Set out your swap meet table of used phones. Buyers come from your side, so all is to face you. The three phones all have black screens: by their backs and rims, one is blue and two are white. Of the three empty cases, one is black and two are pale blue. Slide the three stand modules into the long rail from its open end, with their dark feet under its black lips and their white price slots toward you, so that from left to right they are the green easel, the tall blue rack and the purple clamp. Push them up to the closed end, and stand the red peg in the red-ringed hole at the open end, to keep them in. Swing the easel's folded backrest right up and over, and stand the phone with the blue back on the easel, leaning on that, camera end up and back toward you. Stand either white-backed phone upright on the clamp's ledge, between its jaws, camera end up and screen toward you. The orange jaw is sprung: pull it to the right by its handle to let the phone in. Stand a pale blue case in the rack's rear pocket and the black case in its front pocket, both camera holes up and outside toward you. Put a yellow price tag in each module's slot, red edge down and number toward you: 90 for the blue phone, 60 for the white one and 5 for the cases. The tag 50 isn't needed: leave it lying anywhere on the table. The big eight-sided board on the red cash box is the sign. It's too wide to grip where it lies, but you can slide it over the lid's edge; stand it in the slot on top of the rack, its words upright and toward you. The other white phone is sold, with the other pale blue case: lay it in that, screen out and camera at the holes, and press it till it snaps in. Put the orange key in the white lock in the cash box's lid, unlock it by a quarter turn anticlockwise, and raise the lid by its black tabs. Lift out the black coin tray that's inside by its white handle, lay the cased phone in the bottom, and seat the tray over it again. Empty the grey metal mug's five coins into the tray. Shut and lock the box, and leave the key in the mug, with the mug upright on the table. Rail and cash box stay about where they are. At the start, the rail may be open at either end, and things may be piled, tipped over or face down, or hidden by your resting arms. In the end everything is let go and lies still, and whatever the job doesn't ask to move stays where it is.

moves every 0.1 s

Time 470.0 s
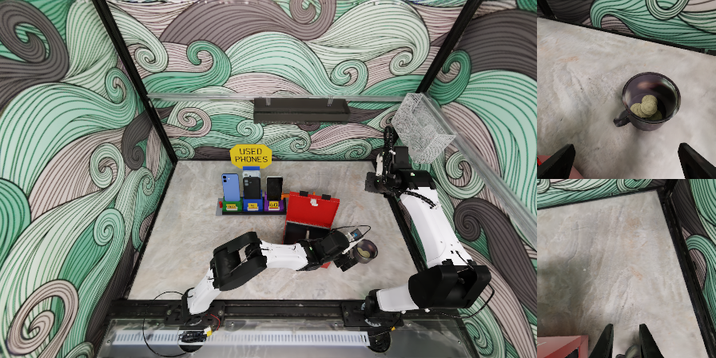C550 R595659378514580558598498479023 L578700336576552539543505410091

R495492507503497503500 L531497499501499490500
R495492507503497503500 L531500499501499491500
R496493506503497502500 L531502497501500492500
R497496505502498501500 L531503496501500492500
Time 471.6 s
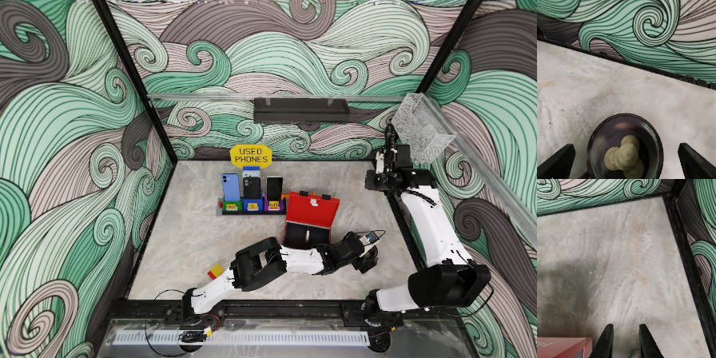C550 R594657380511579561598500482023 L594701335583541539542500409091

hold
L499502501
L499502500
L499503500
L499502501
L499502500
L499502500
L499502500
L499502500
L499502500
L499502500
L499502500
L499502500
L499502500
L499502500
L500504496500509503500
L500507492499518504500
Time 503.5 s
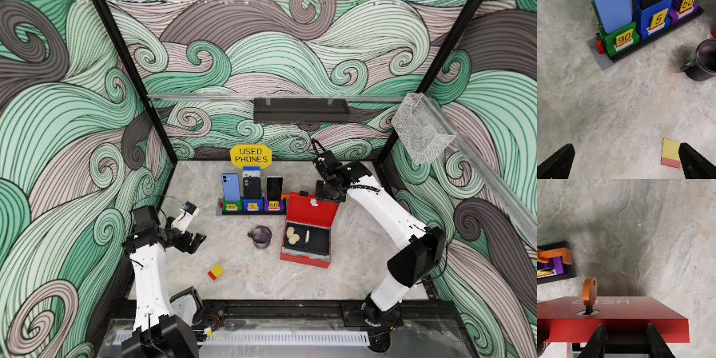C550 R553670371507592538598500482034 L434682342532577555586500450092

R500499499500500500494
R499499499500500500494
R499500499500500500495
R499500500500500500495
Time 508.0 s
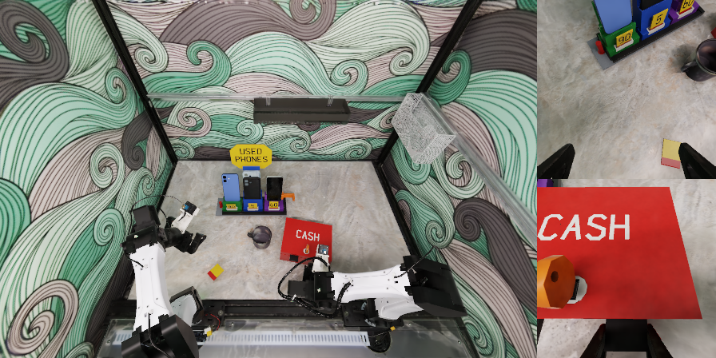C550 R544707323514565574598500481032 L434682342532577555586500450092

R501506501
R501505501
R501505501
R501504501
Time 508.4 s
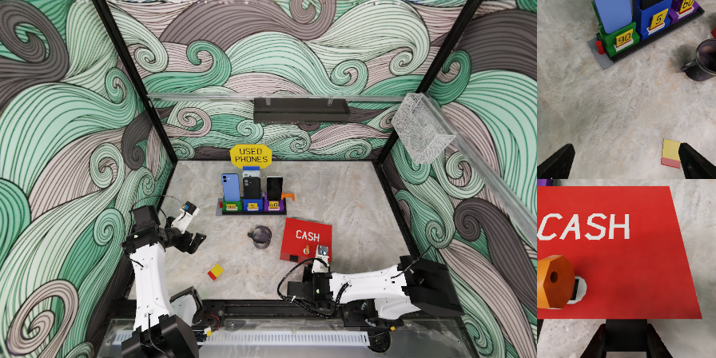C550 R544708323514564575598500481032 L434682342532577555586500450092

R501503501
R501503501
R501503501
R501503501
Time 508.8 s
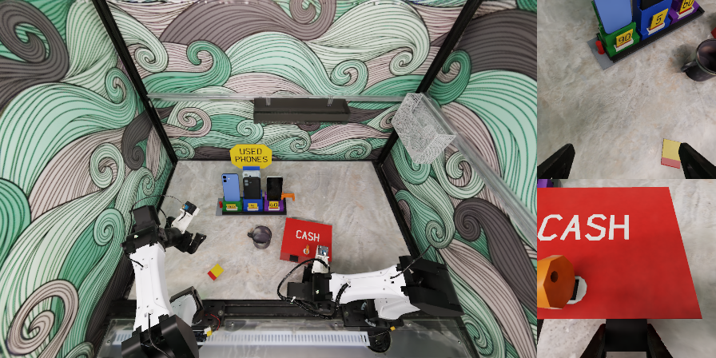C550 R544708323514564576598500481032 L434682342532577555586500450092

R501503501500500499518
R501503501500500499518
R502502501500500498511
R504500501
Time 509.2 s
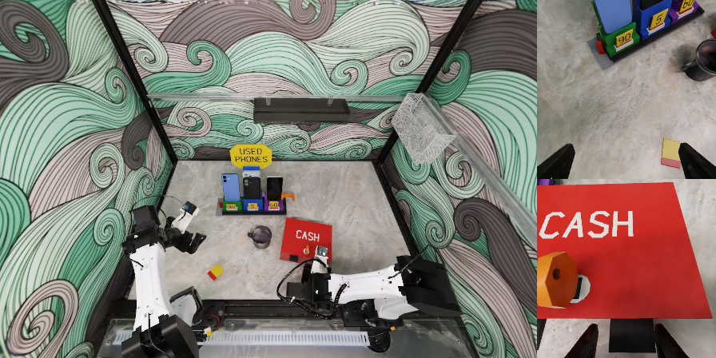C550 R543709323513564576598502481049 L434682342532577555586500450092

R504499501
R504499500
R503499500
R503499500
R503499500
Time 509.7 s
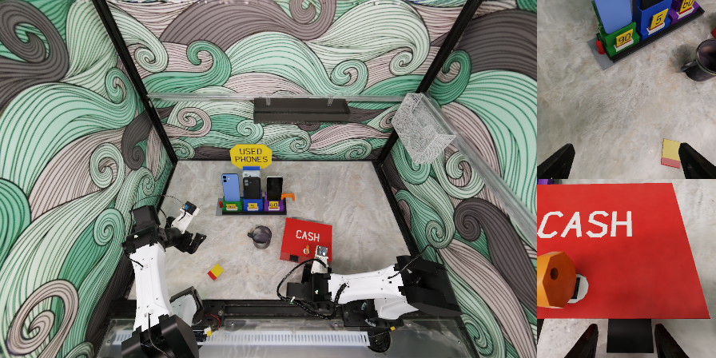C550 R543709323514564576598501481049 L434682342532577555586500450092

R502499500
hold
hold
hold
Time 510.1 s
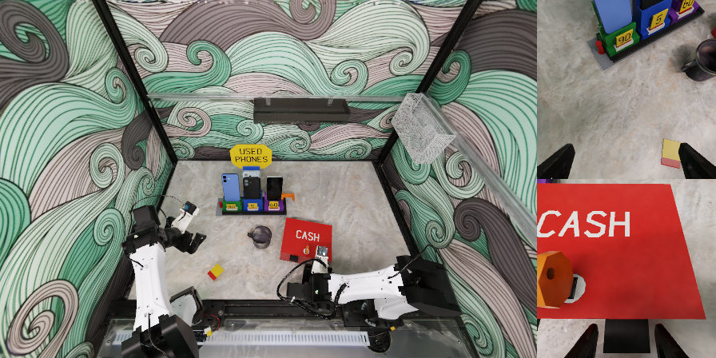C550 R544709323515564575598500481049 L434682342532577555586500450092

hold
R506492492500501498500 L509503496492495499500
R513485483500503495500 L518506493485489497500
R512476478499502493500 L530506491480487498491
R508469478498502494500 L533505490478484500491
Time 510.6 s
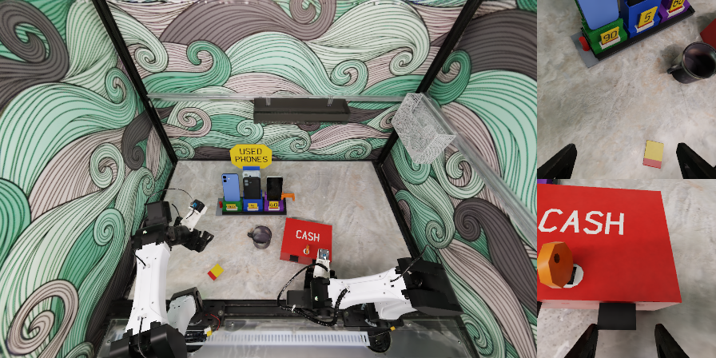C550 R545705319517563576598494483049 L443682341534581547587492451086

R516461486490502493500 L535504491479483503489
R522454494482502493500 L535504492480482505493
R532461504473503497500 L536504493482481507490
R539473511467503498500 L536504494485480509493
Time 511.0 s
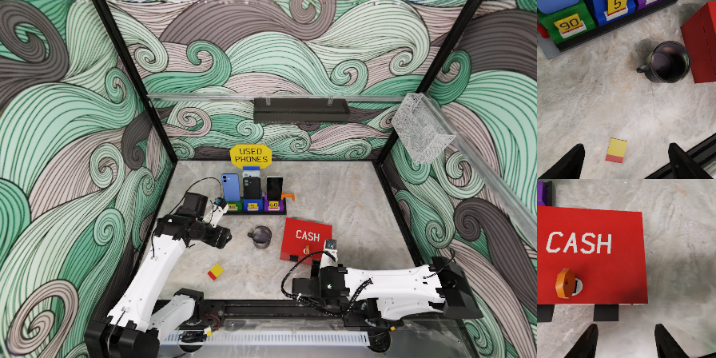C550 R551691320521573566597492479049 L460682338531589532589485457073

R541488513467501498500 L540502496489480511488
R533493513469498500500 L542501499493479513491
R524493515477492506500 L551500499498479513486
R519491518484488511500 L558499500503479512490
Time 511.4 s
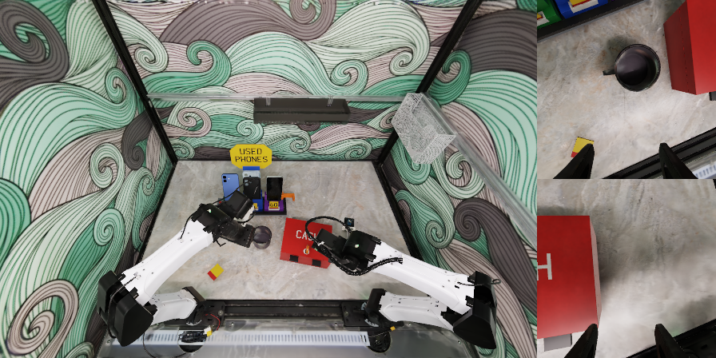C550 R567688326526587542595484473049 L482682336521594526593489464056

R517489521492485515500 L563502497505481511485
R515488524497484516500 L564505496506482510489
R515489528503483514500 L559508496505485509489
R515489531507481513500 L554510495503487509494
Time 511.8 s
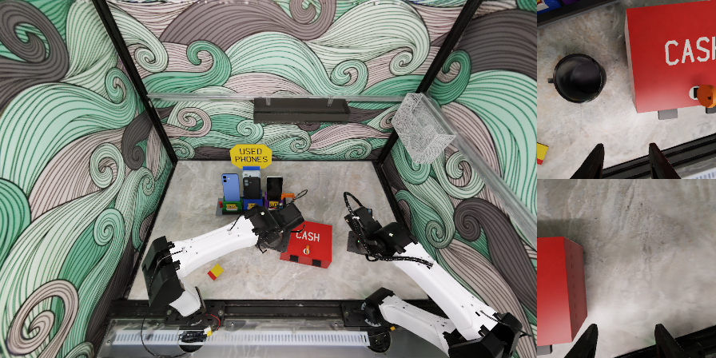C550 R580685332516591538597493476049 L509684332513595527596495471039

R518487533512481510500 L541509497502489508494
R521483536517482507500 L531507498502492508500
R521483535519484503500 L519507499501493508500
R521483533520486500500 L514506500501494508500
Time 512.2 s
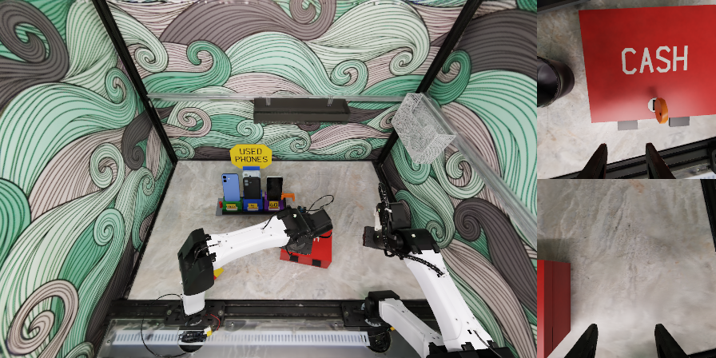C550 R592684337511589545598498481049 L524686330510596526597496477035

R516487526517491500500 L511508499501495509500
R512490520514495500500 L510510498500496509500
R503489518511496501500 L509510498500496509495
R498489517510496502500 L508510498500496509495
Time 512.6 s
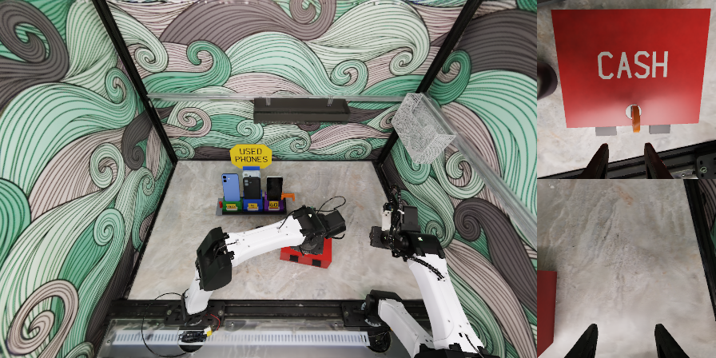C550 R598685339512586549598496482049 L533687330509597524598496480032

R495488517510496503500 L507507499501497507500
R495488516510497503500 L506505499502498506500
R495488516510497503500 L499504499502499506500
R495488515509497503500 L495504500502499506500
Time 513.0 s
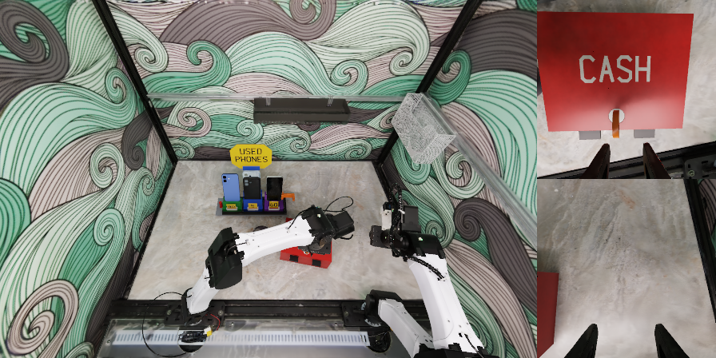C550 R598684340511585551599497484049 L538688330509597524598495481031

R496489513508498502500 L490505499502499507500
R497492510506498502500 L490505500502499507500
R498493507505499501500 L490505500502500507500
R499496504 L491505500502500507500
